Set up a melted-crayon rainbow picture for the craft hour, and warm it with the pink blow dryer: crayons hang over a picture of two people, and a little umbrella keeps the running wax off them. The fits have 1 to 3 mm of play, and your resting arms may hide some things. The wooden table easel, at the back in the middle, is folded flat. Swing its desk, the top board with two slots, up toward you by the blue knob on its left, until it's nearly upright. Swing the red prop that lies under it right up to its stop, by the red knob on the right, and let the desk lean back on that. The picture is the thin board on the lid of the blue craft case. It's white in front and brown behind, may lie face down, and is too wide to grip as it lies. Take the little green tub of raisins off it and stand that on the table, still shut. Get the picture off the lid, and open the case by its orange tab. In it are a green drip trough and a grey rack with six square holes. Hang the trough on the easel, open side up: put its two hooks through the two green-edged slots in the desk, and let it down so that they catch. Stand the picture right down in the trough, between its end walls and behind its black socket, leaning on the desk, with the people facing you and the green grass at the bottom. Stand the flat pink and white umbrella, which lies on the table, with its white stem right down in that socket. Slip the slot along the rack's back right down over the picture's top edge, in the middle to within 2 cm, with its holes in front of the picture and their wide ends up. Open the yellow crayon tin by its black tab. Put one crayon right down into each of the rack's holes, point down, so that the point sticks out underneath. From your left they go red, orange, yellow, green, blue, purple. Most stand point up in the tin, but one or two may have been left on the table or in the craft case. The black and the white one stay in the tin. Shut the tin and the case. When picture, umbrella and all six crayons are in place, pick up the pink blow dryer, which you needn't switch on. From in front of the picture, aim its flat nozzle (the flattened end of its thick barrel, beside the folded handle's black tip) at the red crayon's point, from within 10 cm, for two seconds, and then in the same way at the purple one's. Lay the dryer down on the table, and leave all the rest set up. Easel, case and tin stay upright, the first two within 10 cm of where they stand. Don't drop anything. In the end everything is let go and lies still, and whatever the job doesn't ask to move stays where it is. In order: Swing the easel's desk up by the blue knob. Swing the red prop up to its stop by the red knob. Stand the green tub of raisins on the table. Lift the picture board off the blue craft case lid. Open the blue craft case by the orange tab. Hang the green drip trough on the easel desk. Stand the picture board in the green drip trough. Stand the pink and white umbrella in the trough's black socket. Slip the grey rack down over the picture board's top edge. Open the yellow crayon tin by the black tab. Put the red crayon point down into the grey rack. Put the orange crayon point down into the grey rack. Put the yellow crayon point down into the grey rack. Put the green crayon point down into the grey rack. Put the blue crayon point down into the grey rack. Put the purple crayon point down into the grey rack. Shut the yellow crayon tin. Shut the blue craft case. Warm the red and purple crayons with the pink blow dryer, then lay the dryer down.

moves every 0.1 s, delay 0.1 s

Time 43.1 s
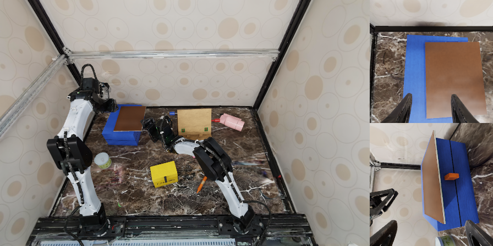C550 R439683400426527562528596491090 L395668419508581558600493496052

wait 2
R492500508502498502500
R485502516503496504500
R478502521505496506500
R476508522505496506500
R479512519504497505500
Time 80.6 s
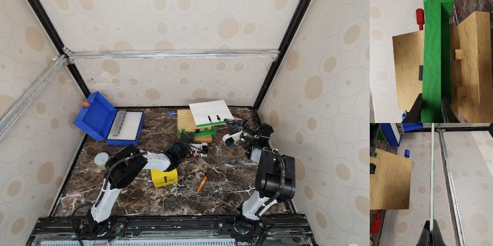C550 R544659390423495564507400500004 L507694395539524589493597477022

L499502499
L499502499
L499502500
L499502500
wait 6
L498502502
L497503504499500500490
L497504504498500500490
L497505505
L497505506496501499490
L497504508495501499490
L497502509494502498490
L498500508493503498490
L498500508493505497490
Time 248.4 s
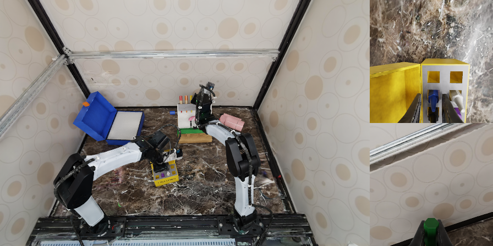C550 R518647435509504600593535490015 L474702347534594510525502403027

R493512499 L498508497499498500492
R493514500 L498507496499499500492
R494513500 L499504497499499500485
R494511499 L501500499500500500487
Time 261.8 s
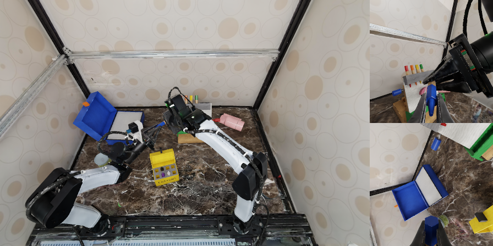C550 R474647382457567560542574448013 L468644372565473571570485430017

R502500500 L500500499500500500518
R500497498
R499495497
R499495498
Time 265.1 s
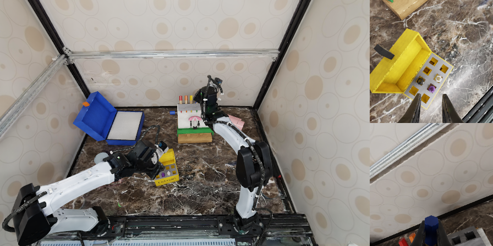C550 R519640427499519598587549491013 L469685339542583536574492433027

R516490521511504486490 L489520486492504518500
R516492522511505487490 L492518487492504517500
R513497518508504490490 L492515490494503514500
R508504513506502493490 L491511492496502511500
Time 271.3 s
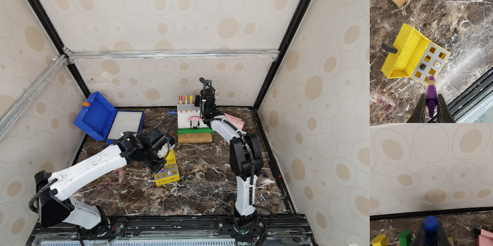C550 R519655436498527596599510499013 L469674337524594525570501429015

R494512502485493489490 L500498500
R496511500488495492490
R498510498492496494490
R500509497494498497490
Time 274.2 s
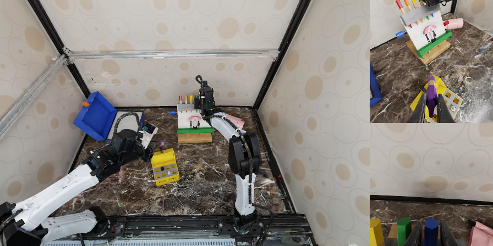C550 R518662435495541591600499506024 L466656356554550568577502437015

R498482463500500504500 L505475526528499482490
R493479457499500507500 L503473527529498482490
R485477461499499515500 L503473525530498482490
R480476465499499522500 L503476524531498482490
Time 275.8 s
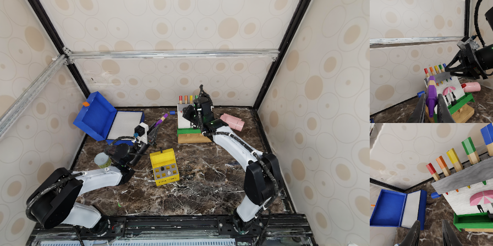C550 R494651399456545578572569501030 L465645375551474582586509449015

R473484465484497526500 L502505500
R474485465483497525500 L501505501
R482486474487498519500 L501504500
R484487476488498517505 L501502500
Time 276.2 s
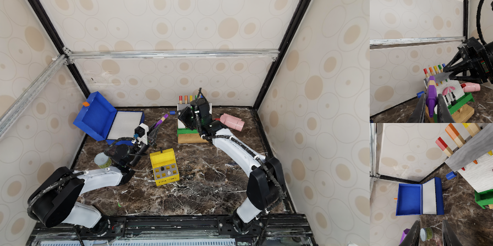C550 R487649391444545570555583491030 L466645375552473581585510449015

R486487478489498515505 L500501500
R485486477489498515500
R488486480491498512500
R490486482493498511500
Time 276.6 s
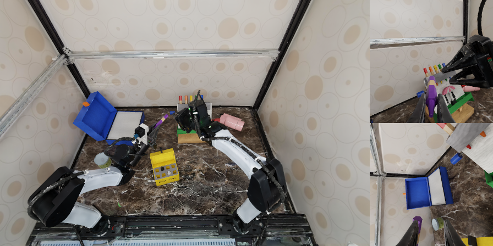C550 R482648386438545564545588482034 L466646375552473581585510448015

R492486484494498509500
R492485485495498509500
R492485485495498508500
R492484485496498508500
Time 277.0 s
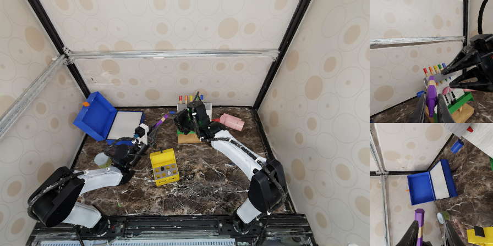C550 R480648384434545560539589476034 L466646375552473581585510448015

R492483485496498508500
R494482487497498507500
R496483489499499506500
R498483492500499504500
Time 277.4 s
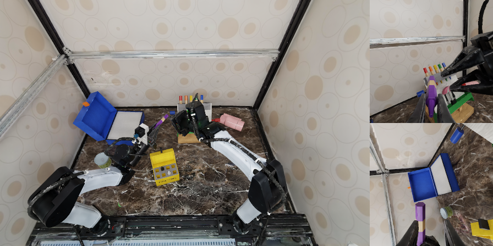C550 R478648381432546557535589471034 L466646375552474581585510448015

R499483492501499504500
R499483493502499503500
R499483493502499503500
R499484495502499503500
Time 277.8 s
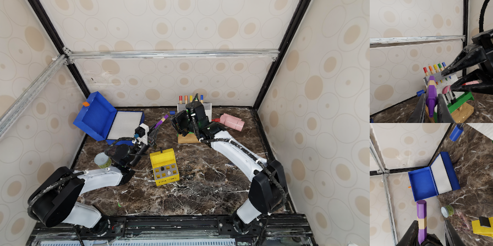C550 R478646380431545557534589471034 L466646375552474581585510448015

R499489497
R499494500
R499497501
R500498501
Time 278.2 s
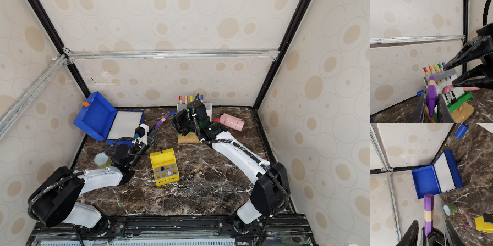C550 R478644379430543557532590472034 L466646375552474581585510448015

hold
hold
hold
R493504507
R487508511
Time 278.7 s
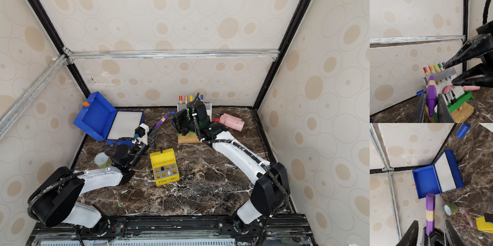C550 R478643379430542557532591472034 L466646375552474581585510448015

R486509513
R485515514
R486516514
R487512514
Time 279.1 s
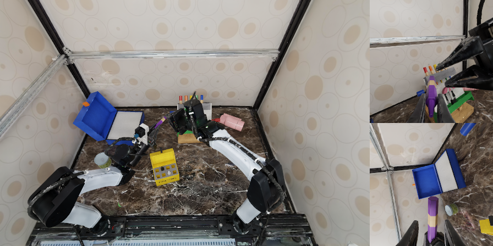C550 R474644381429543556532590472034 L466646375552474581585510448015

R490508512
R492508511
R492508511
R491509512
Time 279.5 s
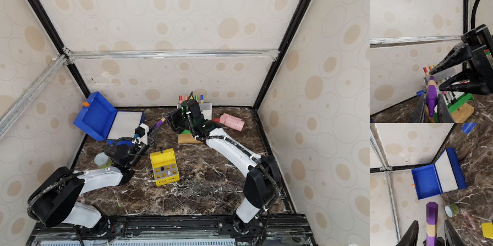C550 R472646383429543555532590472034 L466646375552474581585510448015

R490511513
R491511513
R493509511
R495508510
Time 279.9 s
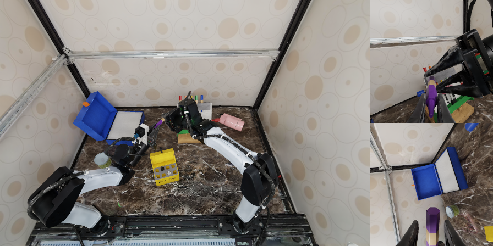C550 R470647384428543555532590472034 L466646375552474581585510448015

R497507508
R497507508
R498508508501502499492
R498508508501502499492
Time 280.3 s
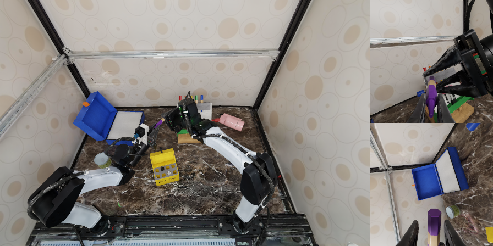C550 R469647385428542555532591472032 L466646375552474581585510448015

R498507507501502499484
R499505504501501499484
R500502502501501500486
R500501501500500500490
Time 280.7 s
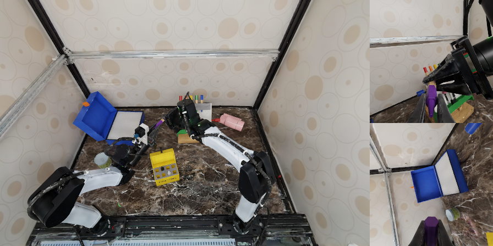C550 R469648386429542556532591472015 L466646375552474581585510448015

R500501501500500500494
R500501501500500500494
R500501501500500500494
hold
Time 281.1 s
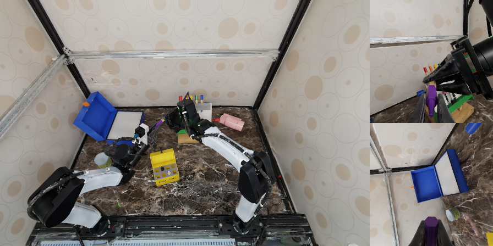C550 R469648386429542556532591472015 L466646375552474581585510448015

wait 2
L501500500500500500522
L501500500500500500522
L501499500500500500517
hold
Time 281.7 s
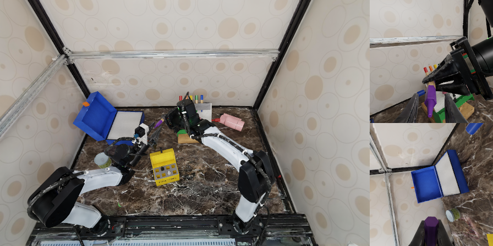C550 R468649387429542557532591472015 L466646375552474581585510449035

R502499498
R501499498
R501500498
R501499498
R501500498 L494503490
R501500498 L488506480
R501500498 L484513476497501505500
L484517478495502509500
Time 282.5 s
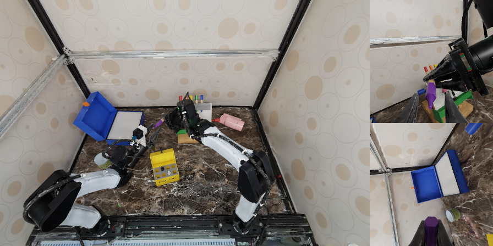C550 R468649387429542557532591472015 L462646370552474581585510449035

R513497508506503497490 L491520488491504515500
R525495517512505494490 L498530496486505521500
R523495515511505494490 L504534501486505519500
R530488521516507492490 L507536503484506520500
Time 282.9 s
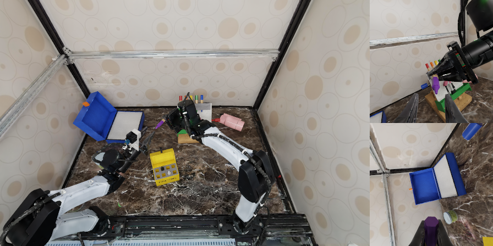C550 R471651389432543559535590474015 L459646366555481581583516447035

R532481524520507491490 L506535504484508521500
R527481519518506492490 L504527502487507517500
R532481523519508491490 L504525500486508516500
R534481524520508489490 L505528498484509517500
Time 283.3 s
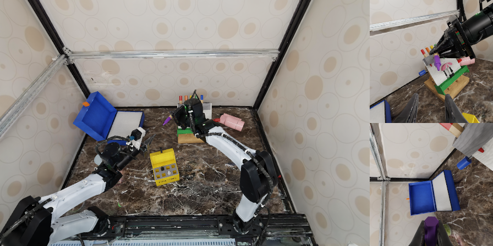C550 R479650395439540568541590483015 L459652368561500580578522441035

R528483520517507490490 L504525499486508515500
R532482523518508489490 L503525498485509515505
R534480524520509487490 L502528497483511515505
R529483520517507489490 L502524497485509512500
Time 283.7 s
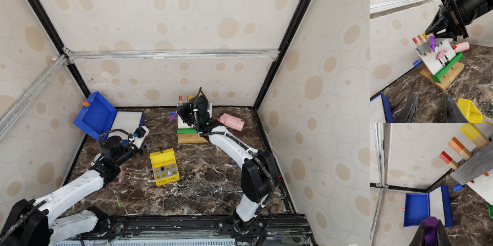C550 R487648401448536577549587493015 L460657368564517575571525434038

R533483522517509488490 L502527497484510512500
R534482524517510486490 L503533496481512513500
R529484520515508488490 L502530497483510511500
R532486522515509486490 L502529496481512509500
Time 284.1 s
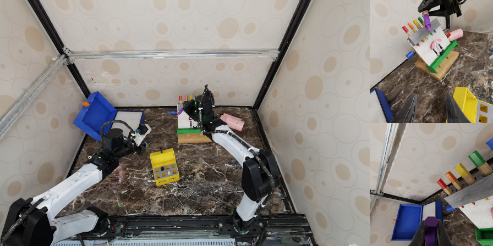C550 R496645408458530585559581500015 L459661369567533567563523426039

R534487525515510485490 L503530493479513509500
R528490522512509487490 L502526494482511507500
R531492525512510486490 L503527492481512506500
R532494528512511484490 L502529490479513505500
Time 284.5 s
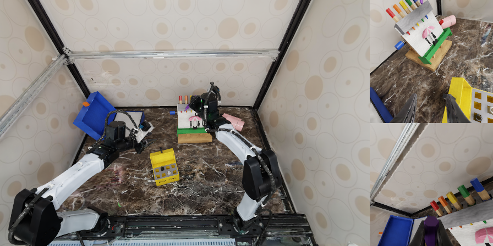C550 R505641413469524592568573505015 L459666369569547555555516418039

R527494525510510486490 L502524493482512504500
R531490527511511485490 L502525492480512502506
R533484529512512484490 L502526489478513501506
R528483525511510486490 L502522490481512500500
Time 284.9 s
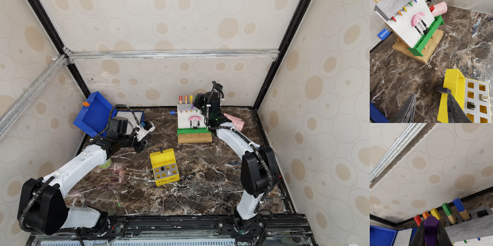C550 R514642420480521596579562503015 L459671369571557541547505412042

R532484527511512485490 L502523490479512498500
R533486527510513483490 L502524487478512496500
R528487524509511486490 L503520489480511496500
R529490523508511486490 L502520488480510495500
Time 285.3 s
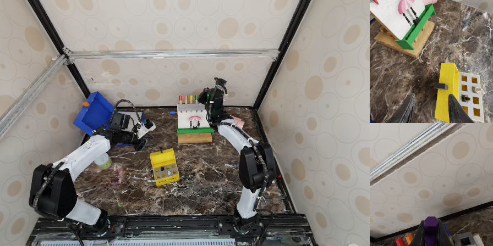C550 R522639427493514599587550499015 L459676369574562526540491409044

R527492521507510487490 L503517487481509494500
R525491521507510488490 L503515489482509493500
R521493518506509490490 L502513489484507494500
R514499513505506493490 L502511489485506494500
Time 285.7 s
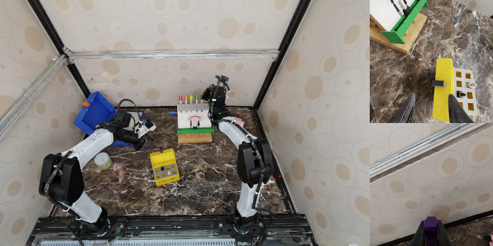C550 R530639433503510599592539493015 L459680368577562513533477409044

R509503509504504496490 L502509489486505494500
R506505507503503497490 L503508491488505494500
R505509506502502498490 L503509492488504494500
R505514505 L502509492489504494500
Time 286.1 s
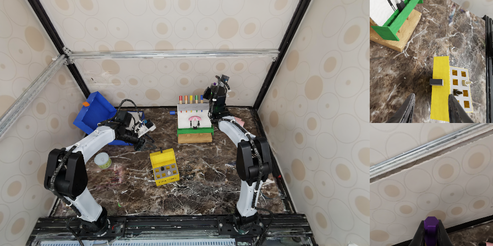C550 R532638434506506600593535492015 L459682367579560505529469410044

R505519505 L502508492489503494500
R505521506 L502507493489503495500
R504519506 L502506493490503495500
R503515505 L502505494491502496500
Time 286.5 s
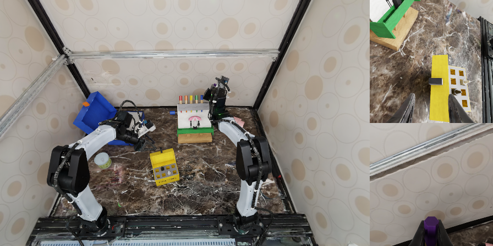C550 R532640434507506600593535492015 L459683367581559502527465410044

R503511504 L502505493492502496500
R503509504 L502504493493502496500
R503510504 L502504493493502496500
R503510504 L502504494493501497500
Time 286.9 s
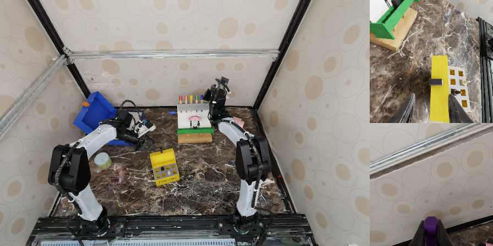C550 R532641435507505600593535492015 L459683367582558500526464411044

R503510504 L501504495494501498500
R502508502 L501502496496501498500
R501503501 L500500498
hold
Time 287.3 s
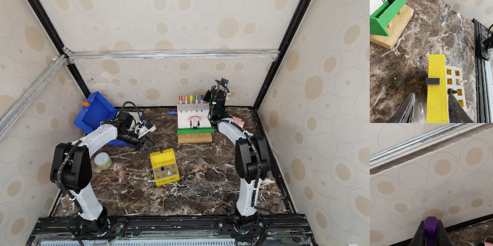C550 R533644436507506600594534491015 L460684365583556497524459412044

R500498500
hold
hold
hold
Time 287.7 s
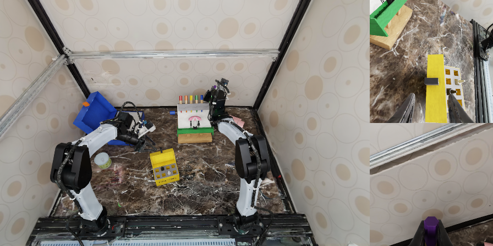C550 R533644436508506600594534491015 L460684365583555496524458412044

hold
R497504500 L507505500
R494508499 L514509499
R492513499 L519513499
R492517499 L522518497
R490517499 L521519498
R489515498 L520519500
